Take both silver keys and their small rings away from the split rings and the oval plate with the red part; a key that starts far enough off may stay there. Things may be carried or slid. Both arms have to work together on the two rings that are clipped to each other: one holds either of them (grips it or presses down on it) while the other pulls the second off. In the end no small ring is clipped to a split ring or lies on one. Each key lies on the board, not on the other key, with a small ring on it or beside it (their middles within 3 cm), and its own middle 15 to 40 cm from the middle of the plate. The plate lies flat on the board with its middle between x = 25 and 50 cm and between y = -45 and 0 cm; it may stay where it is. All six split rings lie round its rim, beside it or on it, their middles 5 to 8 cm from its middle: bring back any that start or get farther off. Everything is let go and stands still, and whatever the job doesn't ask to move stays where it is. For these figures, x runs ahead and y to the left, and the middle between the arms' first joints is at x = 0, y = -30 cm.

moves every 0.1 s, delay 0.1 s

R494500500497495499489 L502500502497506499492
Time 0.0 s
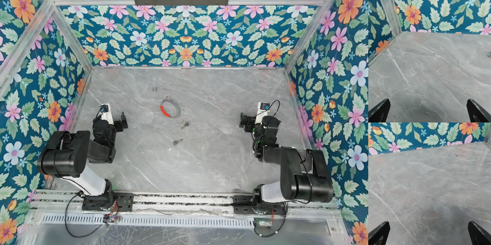C561 R576702372499540592599511497093 L413703374484529594599503515093

R489501500495489498489 L504501505494512499492
R474501501493485497482 L511499512493517499485
R460496504494482497488 L518494520493521499489
R460495504495484497494 L522496520494520499494
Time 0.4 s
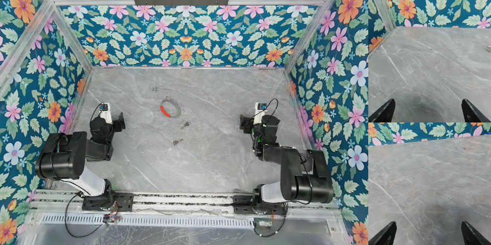C561 R572704372492546588599510504074 L414705376492535593600503507078

R457497502495485497490 L525499521493520500489
R459499501495488497490 L527502522492520500489
R459499502496489497494 L527503525492520500494
R459500503496490496491 L531506527491520501489
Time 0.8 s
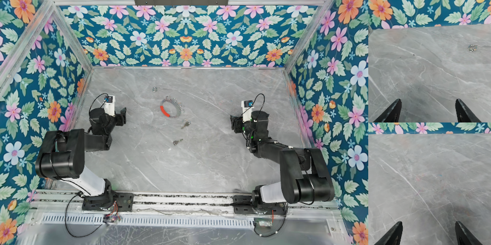C561 R555704372476552582597509523062 L420703385510541590599502488065

R461503504496492496491 L534508528490520501490
R462505504495493496495 L537508528490520501494
R463505504496494496492 L537507528491520502489
R464504505496494496492 L537508528491520502489
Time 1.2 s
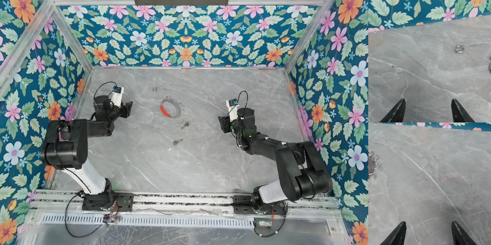C561 R542705372469556577594506533050 L429705395524549584596502471050

R463503505496494496495 L537509528490520502494
R476502504497497497500 L528507517492515501500
R475502504497497497495 L528507516492515502500
R471504503497497497500 L530508518492517502500
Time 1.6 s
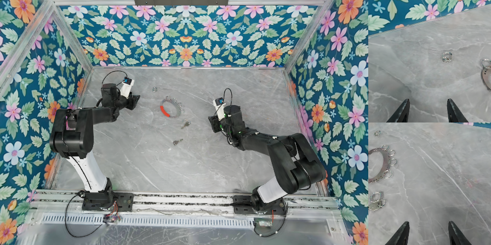C561 R532706372465559573592504540045 L436706403534554577591502459045

R464505505496495497500 L533508526492519503500
R458505503496493497500 L535508525492520503500
R459506504495493496500 L534510521491521503500
R462506503495494496500 L532510517490520503500
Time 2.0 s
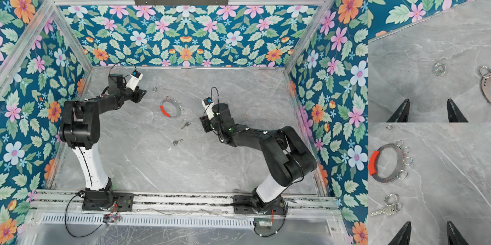C561 R518708373461563567588503548042 L445708415543561567583503444045

R466507503495493496500 L527511511490519503500
R472508501495493495500 L523511503491517503500
R477508501496494495500 L519510499492515502500
R480508500497494495500 L516509497492514502500
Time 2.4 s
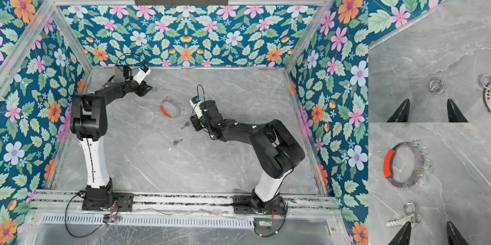C561 R509709374458566562584502554042 L450709421549566558575503434045

R483507500497494496500 L515507497494512501500
R486505501498495496500 L514505497495511500500
R490503501498496497500 L513504494495509499500
R491504500498496497500 L512504496496508499500
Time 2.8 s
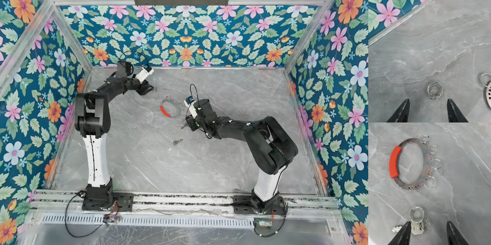C561 R504711374458569559582501557042 L452711422551569551569502428045

R491505500498495497500 L512504496496508499500
R489507500498494497500 L513504498496509500500
R488507499498494498500 L513504498496509500500
R489505499498495498500 L512503496497508499500
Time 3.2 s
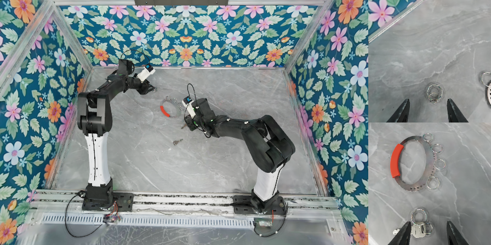C561 R503712375458571557580500560042 L453712423552571547566502425045

R491502499499496499500 L511503494497506498500
R494501500499497499500 L509502493497505498500
R495500500 L509500495498504498500
R495500500 L509499496498504497500
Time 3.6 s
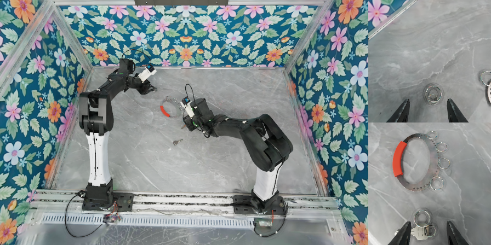C561 R501713374458572555579499561042 L454714423552573544564501423045

R495500500 L509499496499504497500
R495500500 L508499497499504498500
R497502499 L506500497499503498500
R499502499 L503500498
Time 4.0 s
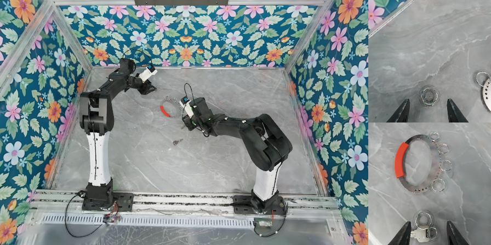C561 R500713375457572554578500563042 L456713422555572542561499421045

hold
hold
hold
hold
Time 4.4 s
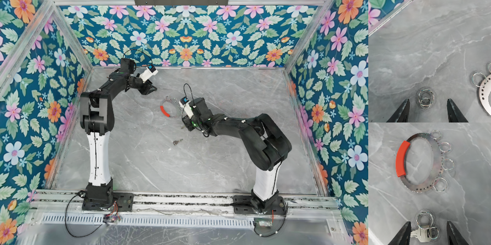C561 R500713374457573554578500563042 L457713422556572541560498420045

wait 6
R497504501 L501505503
R495507501 L502508505500501501500
R493509501 L503511506500502501500
R492506502 L503509506
R493502504503500502500 L504506504
R494501506503501502500 L504505503
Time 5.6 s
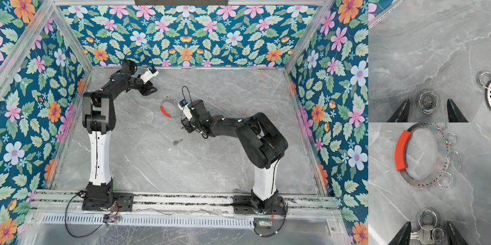C561 R499718373457574551577500564042 L457717423556572540560498420045

R495502506503501502500 L504504504501502500500
R496503504503501502500 L504505504
R496503504503501502500 L504504503
R497500503502501501500 L504502502
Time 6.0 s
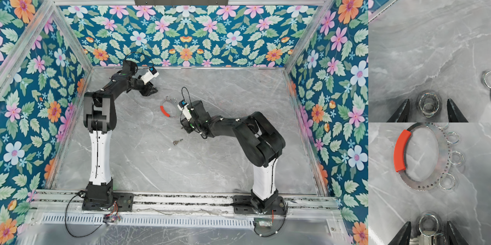C561 R498719374457574552577500564042 L457719424556573539559498419045

R498501502 L504499502
L504498502
L504499502
L504499502
L504499502
L503499502
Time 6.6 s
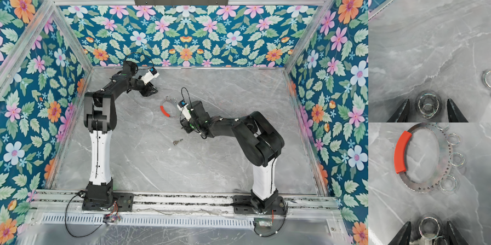C561 R498719374456573552577500564042 L457720423557573539559498419045

R499498502 L502499502
R500498502 L501498502
R500498501 L500498502
L500498502
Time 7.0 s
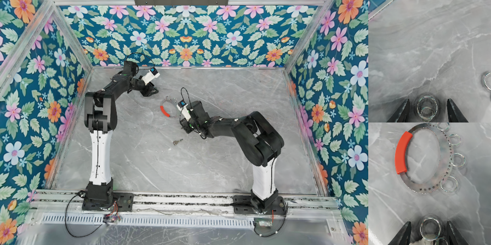C561 R497719374456573553577500564042 L458720424557572539558498419045

hold
hold
hold
hold
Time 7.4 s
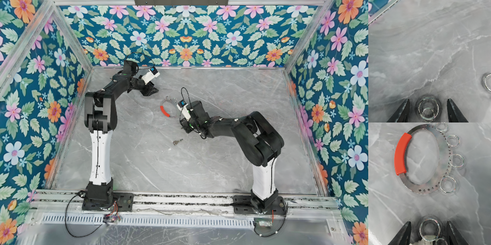C561 R497719375456573553577500564042 L458719424557572540558499419045

R500500500500500501475 L499500499500500500472
R500500500500500500475 L500500499500500500472
R501500500500500500486 L500500499500500500484
R501501499500500500494 L499500499500500500494
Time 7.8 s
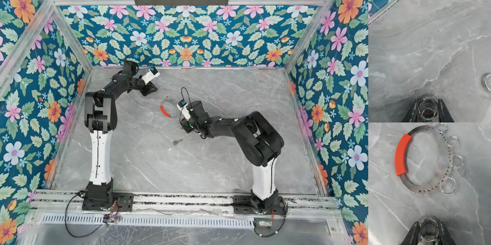C561 R497719375456572553577500563023 L458719424557572540558499419023

R501500499500500500494 L500501499500500500494
R501501499500500500494 L499501499500500500494
R498493501500500500504 L499493499499500500504
R495486503 L500486499
R496479503 L499480499
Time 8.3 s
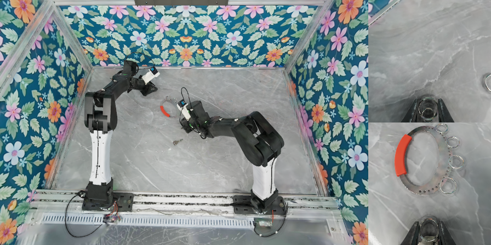C561 R497719375456572553577500563023 L458719424557572540558499419023

R496474502 L500474499
R494477505 L501476489500506500500
R489479509 L502478479500512500500
R485486512 L504479466500515500500
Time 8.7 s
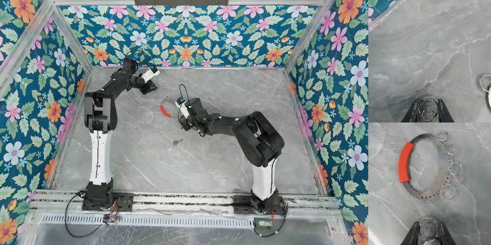C561 R495715376456572553577500564023 L458717424558572538556498417023

R485499512 L505477456501515500500
R489514508498500498500 L505476455501514499500
R495523503496500497500 L505477456502513499500
R498519502497501497500 L507480456503512499500
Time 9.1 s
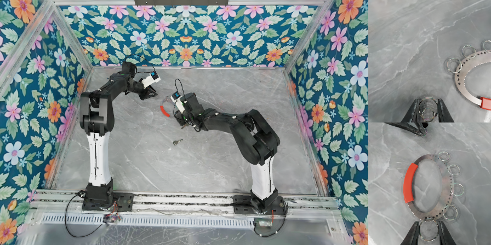C561 R490714380455571554577500564023 L460715411563573527542497409023

R497511502 L506486456502511499500
R497504503 L508487457503511499500
R497501503 L510487459504512499500
R498499503 L509488461504511499500
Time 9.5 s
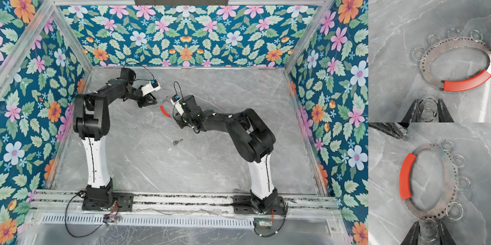C561 R490717380456573553577500564023 L461715398565573520534496406023

R498499503 L509489464504512498500
R498500503 L507491468504511498500
R498500503 L506493471503510498500
R498500502 L505494473502509499500
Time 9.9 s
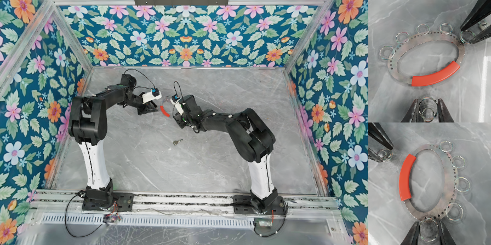C561 R490717381456572554577500563023 L463716386567573514523497403023

L506492477502508499500
L504491484502505499500
L503492486501503498500
L502494488
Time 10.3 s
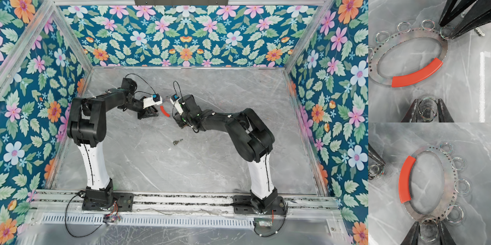C561 R489717381456572554577500563023 L463717382568573511518498402023

L502495488
L503496489
L503495489
L503495489
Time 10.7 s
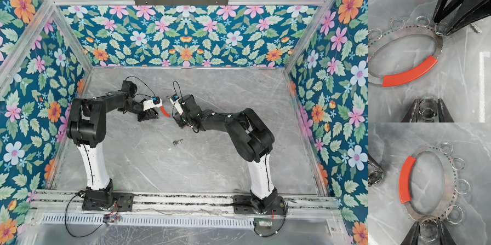C561 R489717381457572554577500563023 L464719380569572511517499401023

L502495490
L501495491
L501495492
L501495492
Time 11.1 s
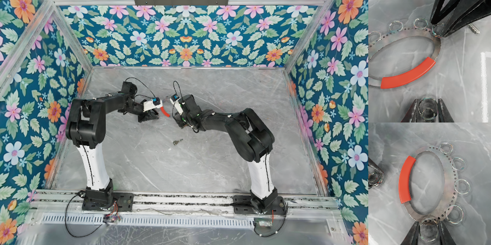C561 R489717381457572554577500563023 L464719379569571512516500401023

L501495492
L500495492
L500495493
L500496495
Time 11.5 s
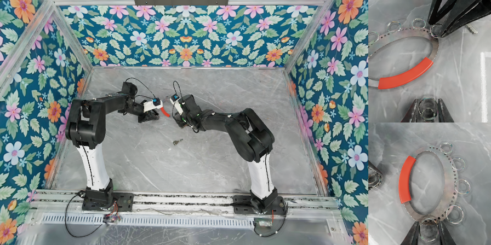C561 R489717381456572554577500563023 L464719378569571511516500401023

L500497496
L500499497
L500500498
hold
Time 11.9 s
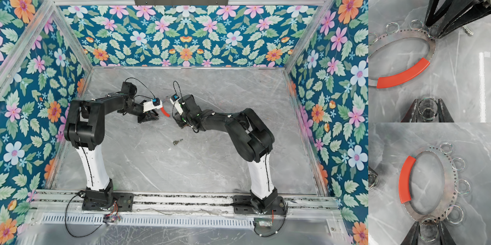C561 R489717381456572554577500563023 L464718377569571510516499401023

hold
hold
hold
R500500500500500500514 L500500501500501500514
R500500500500500500510 L500500501500501500514
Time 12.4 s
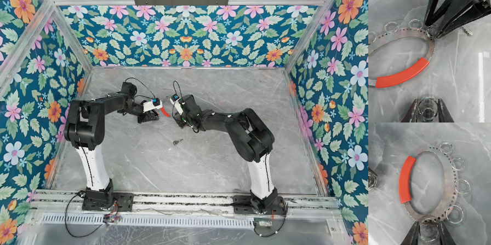C561 R489717381456572554577500563027 L464718377569572510516498401026

R500500500500500500506 L500500501501501500510
L500499502
L500499503
L500499502
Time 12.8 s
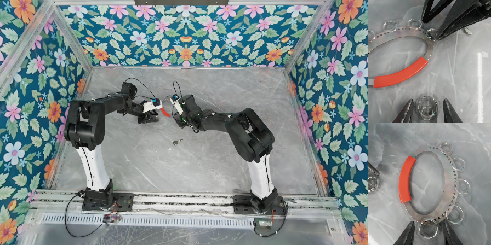C561 R489717381456572554577500563034 L464718376569572509516497401036

R500497501 L501494504
R499493502 L501488505
R499486502 L501481505
R499481501 L501478502
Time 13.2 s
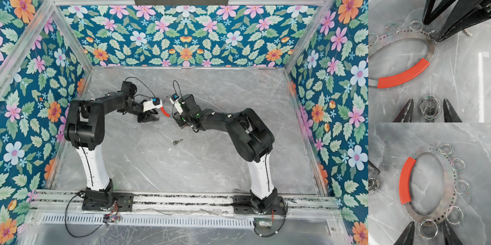C561 R489716381457572554577500563034 L464717378569572510516498401036

R510482488498499499538 L493474498501497495500
R518483476497498497538 L485472496502495490500
R519483475497497498521 L485478495501495489500
R519487476498497498507 L477486495501493489489
